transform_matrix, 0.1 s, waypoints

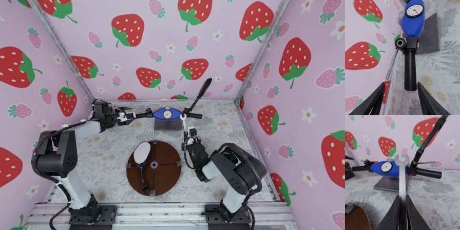R 368 -136 127, 96 24 -10, 24 -97 -7, 14. L 500 193 139, 61 -65 -44, -68 -16 -71, 64. Camera -51 -57 802, 63 0 -77, -1 -100 0
right matrix: 0.113 0.237 0.965 0.368 -0.039 -0.969 0.243 -0.136 0.993 -0.065 -0.100 0.127; gripper: 0.014
left matrix: -0.394 -0.683 0.615 0.500 -0.740 -0.161 -0.653 0.193 0.546 -0.712 -0.442 0.139; gripper: 0.064

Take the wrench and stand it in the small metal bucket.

right matrix: 0.027 0.317 0.948 0.358 -0.075 -0.945 0.318 -0.099 0.997 -0.080 -0.002 0.170; gripper: 0.000
left matrix: -0.345 -0.762 0.548 0.471 -0.713 -0.166 -0.681 0.193 0.610 -0.626 -0.486 0.145; gripper: 0.065
